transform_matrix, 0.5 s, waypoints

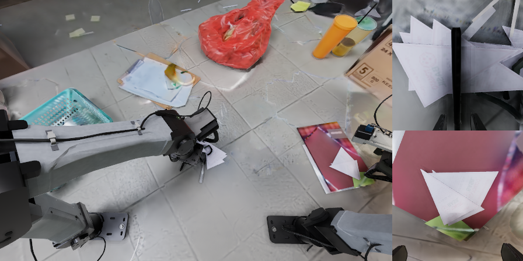R 180 -522 90, -2 0 -100, 75 -66 -1, 92. L 215 40 24, 10 -4 -99, -35 -94 0, 25. Camera 58 7 558, 43 0 -90, 2 -100 0
right matrix: 0.664 0.748 -0.018 0.180 0.748 -0.664 -0.003 -0.522 -0.014 -0.011 -1.000 0.090; gripper: 0.092
left matrix: 0.932 -0.348 0.101 0.215 -0.346 -0.937 -0.040 0.040 0.108 0.002 -0.994 0.024; gripper: 0.025

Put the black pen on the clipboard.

right matrix: 0.664 0.748 -0.016 0.181 0.748 -0.664 -0.001 -0.521 -0.011 -0.011 -1.000 0.090
left matrix: 0.932 -0.348 0.099 0.215 -0.347 -0.937 -0.030 0.043 0.103 -0.006 -0.995 0.019; gripper: 0.018
